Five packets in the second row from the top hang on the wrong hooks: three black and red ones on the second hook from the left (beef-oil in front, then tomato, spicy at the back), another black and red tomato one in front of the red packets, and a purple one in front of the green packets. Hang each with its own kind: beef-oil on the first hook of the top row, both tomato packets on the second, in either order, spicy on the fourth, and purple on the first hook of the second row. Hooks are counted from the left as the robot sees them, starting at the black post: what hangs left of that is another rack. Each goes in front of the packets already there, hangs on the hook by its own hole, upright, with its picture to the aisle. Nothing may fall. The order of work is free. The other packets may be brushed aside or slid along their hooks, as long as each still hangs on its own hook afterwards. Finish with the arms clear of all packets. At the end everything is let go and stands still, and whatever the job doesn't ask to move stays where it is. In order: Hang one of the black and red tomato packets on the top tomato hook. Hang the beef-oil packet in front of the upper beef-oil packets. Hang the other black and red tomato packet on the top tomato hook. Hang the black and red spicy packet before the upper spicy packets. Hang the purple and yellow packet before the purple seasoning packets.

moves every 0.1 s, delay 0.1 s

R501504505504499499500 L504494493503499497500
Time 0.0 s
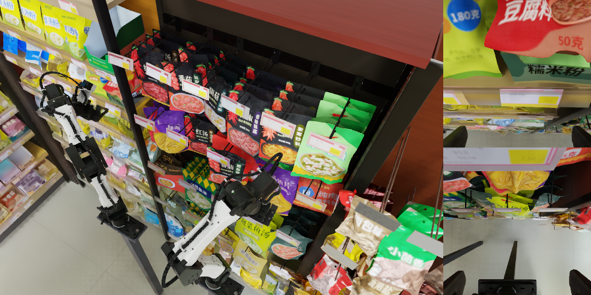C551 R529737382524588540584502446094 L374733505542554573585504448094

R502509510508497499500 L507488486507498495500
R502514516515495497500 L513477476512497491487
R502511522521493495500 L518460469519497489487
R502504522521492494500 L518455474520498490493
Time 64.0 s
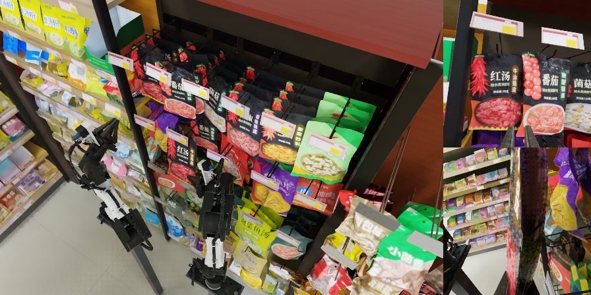C551 R468772440418506557557525579012 L411699451553449568576493436010

R497504499
R497504499
R496509497
R495515496
R492523490495500502490
R488531484491502504490
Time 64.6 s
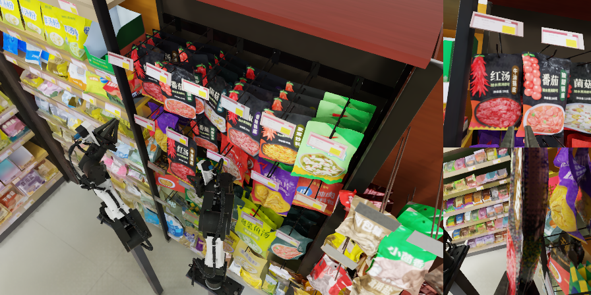C551 R467772441419505558558523578012 L411699451553449568576493436010

R484537477484504506490
R481542473480504507490
R480539473480504506490
R481537475481505505490
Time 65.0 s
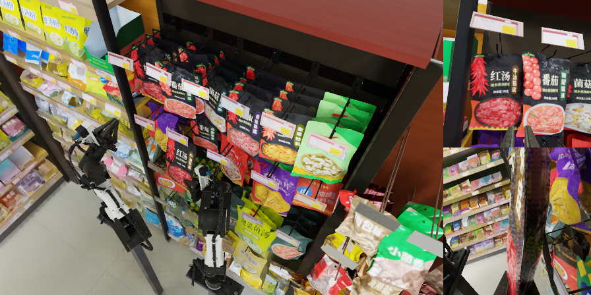C551 R463775437424504564562532572012 L411699451553449568576493436010

R480538473483503502490
R479538473485501499490
R482535476494500494490
R495537487496507491490
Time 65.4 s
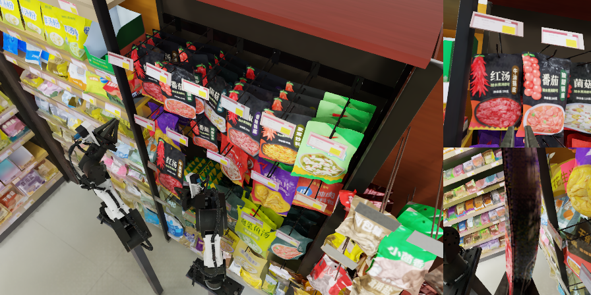C551 R449776426417501555554526580011 L411699451553449568576493436010

R510542499494515490490
R514542506493518488490
R510525519491518493490
R507508531489518499490
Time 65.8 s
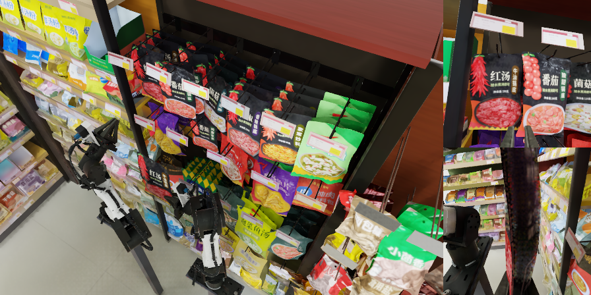C551 R444778421414502551551506586011 L411699451553449568576493436010

R503493541485518503490
R500488549481517506490
R500494551473518505490
R500503553466518504490
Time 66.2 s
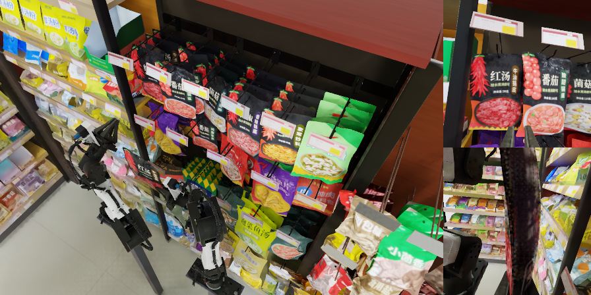C551 R436758425412486546547489587011 L411699451553449568576493436010

R500508554461519503490
R500507557459520502490
R501508558458522501490
R502507559458522500490
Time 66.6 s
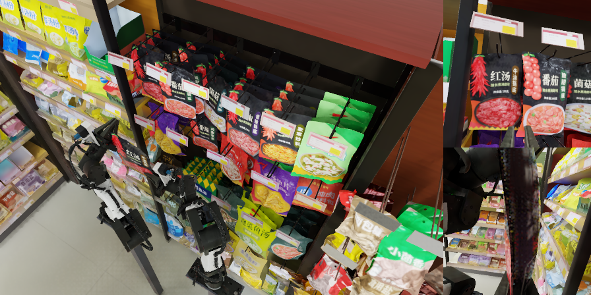C551 R428744430412485544546491589011 L409699452550448569577490437009

R503496561460524500490 L504503498500501503500
R504483562464525500490 L510504495500503506500
R510468564470527501490 L516505493500504509500
R515453567474530503490 L525507488500506513500
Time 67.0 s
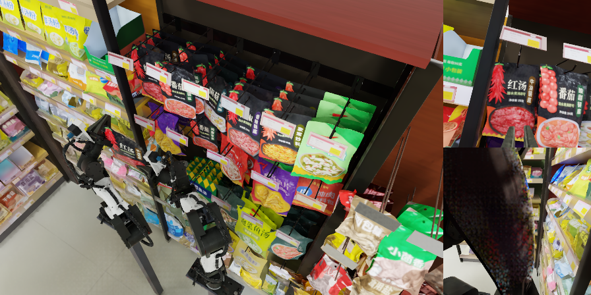C551 R422742435410500544544501590011 L400698457537444574579477443008

R520456562478531506490 L536506481502508518500
R523460556481531510490 L546506476503511523500
R526449564484532512490 L555506473504514528500
R527449562485532514490 L558505471505514530500
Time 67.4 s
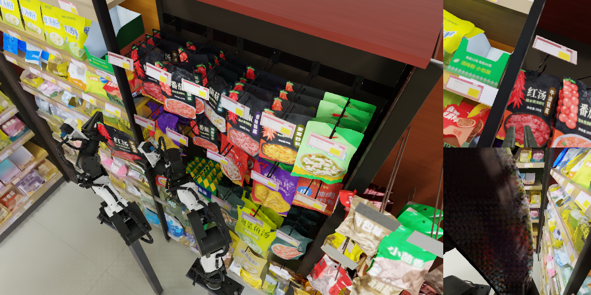C551 R420740438410510543544503590012 L394699460526443578578466448008

R527451561486532515490 L561504469506514531500
R526454557488532517490 L565504468506515533500
R526455556489532517490 L565504467507515534500
R526455556489532518490 L566504467507515534500
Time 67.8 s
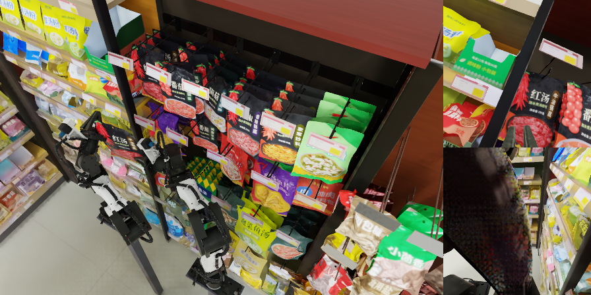C551 R421739439411514543544504590012 L392699461524443578578463449008

R526455556490532518490 L566504467507515534500
R526455556490532518490 L566504467507515534500
R525455556490532518490 L566504467507515534500
R525455555490532518490 L566504467507515534500
R525455556490532518490 L566504467507515534500
R525455555490532518490 L566504467507515534500
R525455555490531518490 L566504467507515534500
R525455555490531518490 L566504467507515534500
R500500500500500500490 L566504467507515534500
L566504467507515534500
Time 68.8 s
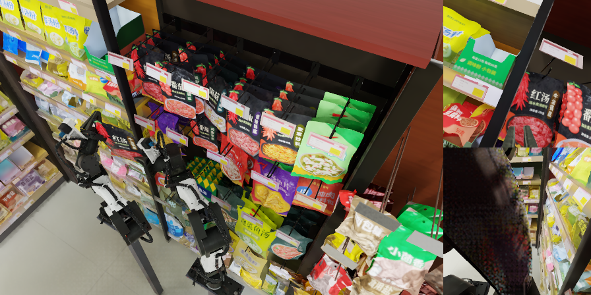C551 R421738440411514544545503589013 L392699461524443578578463449008

R500504499 L565504467507515534500
R498505498493502502490 L562505469506514533500
R498507498489502503490 L559505471506514532500
R497507499487502503490 L556505472506513530500
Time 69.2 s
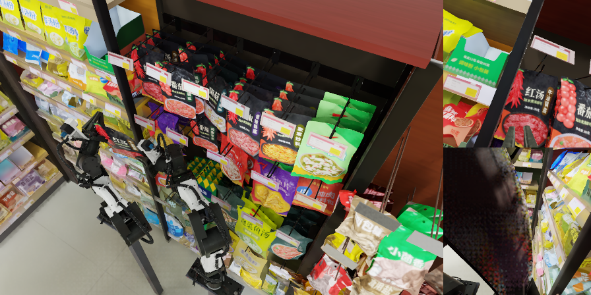C551 R422738440411511545544492590012 L395699459528443577578467447008

R497507500486503503490 L556505472506513530500
R497507500486503503490 L555506473505512530500
R497507500485503503490 L555506473505512529500
R501507499485503503490 L555506474505512529500
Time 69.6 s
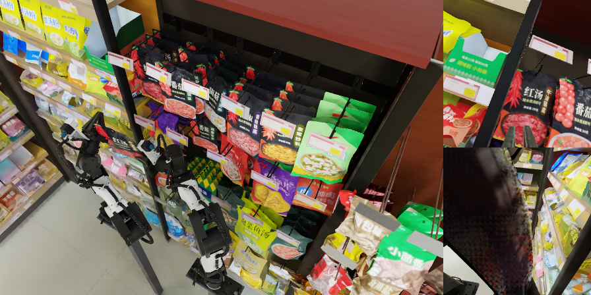C551 R422738440411510544544492590012 L395698459529442577578467446008

R505507497484504502490 L554506474505512529500
R511507495484505502490 L554506474505512529500
R516507493483505502490 L552507475505512529500
R521508492482506502490 L550507476505511528500
R524508492481506502490 L546508479504510526500
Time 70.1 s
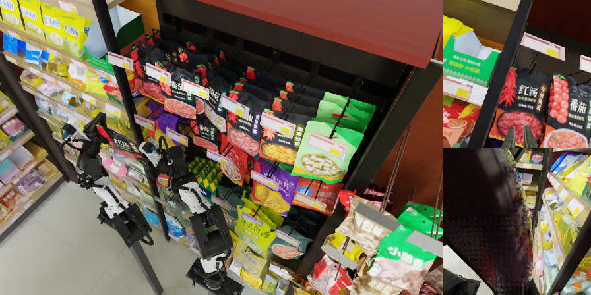C551 R425737437411510545544491589012 L399698457535442574578474443008

R527509493481506502490 L540508482503509523500
R528509494480507502490 L534509486502507520500
R530510499478509503490 L529509488501506518500
R531510504475512503490 L524509491500505515500
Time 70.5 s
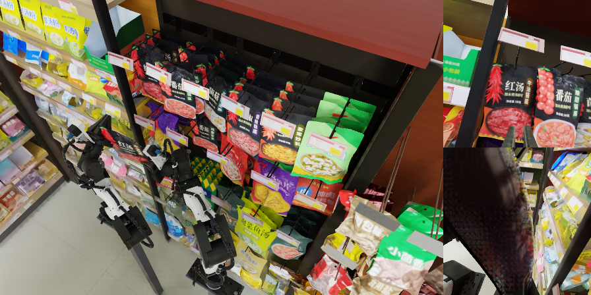C551 R429736433411511544544492590012 L405697453543444571577482439008

R527511507476512504490 L520508493500504514500
R527511513473515504490 L516508495500503511500
R528511519472518505490 L512507496499503508500
R529512522470520504490 L509505497499502506500
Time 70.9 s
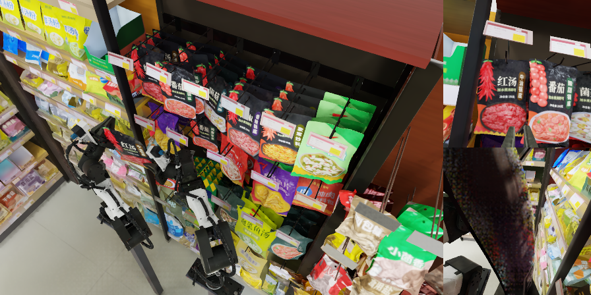C551 R432736430411513543543496590012 L408698452549447569577489437008

R530511526470521504490 L507504497499502504500
R529510527471522504490 L505502497500501503500
R530509530471523504490 L504501497
R531508532470525504490 L502500497
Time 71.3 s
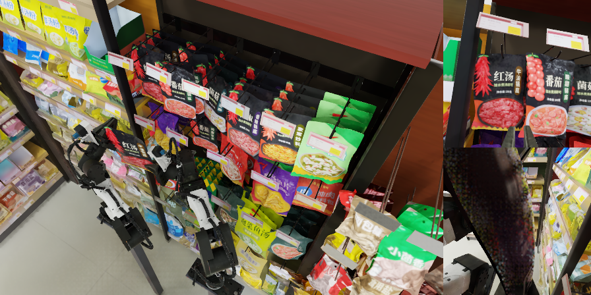C551 R432736429410515541542502591012 L409700452551449569577490436008

R533508534469527504490 L502499498
R533508535470527504490 L501499498
R533509536472527504490 L502499498
R533509536473527504490 L501499498
